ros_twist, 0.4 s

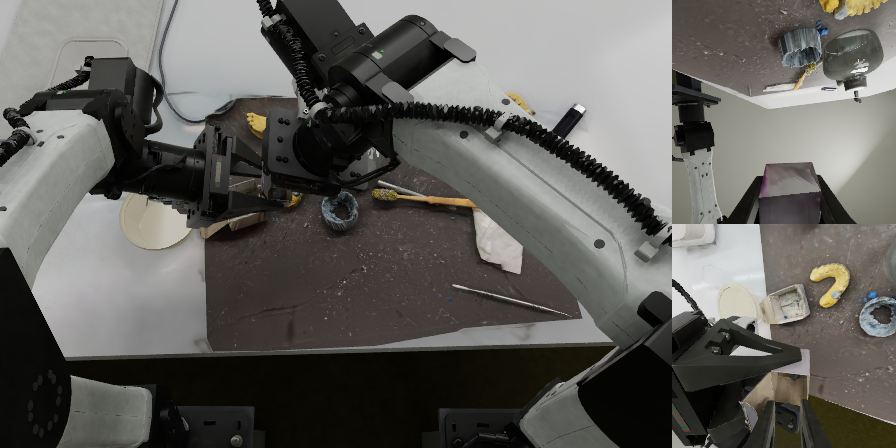R 263 66 182, 7 45 -89, 2 -89 -45, 18. L 269 86 145, 5 -87 -48, 99 -1 12, 35. Camera 3 6 698, 38 1 -93, 1 -100 -1

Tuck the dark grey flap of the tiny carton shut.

right_twist: {linear: {x: -0.001, y: 0.001, z: -0.004}, angular: {x: -0.01, y: 0.00, z: 0.00}}
right_gripper: {position: 0.019}
left_twist: {linear: {x: 0.000, y: 0.000, z: 0.000}, angular: {x: 0.00, y: 0.00, z: 0.00}}
left_gripper: {position: 0.033}
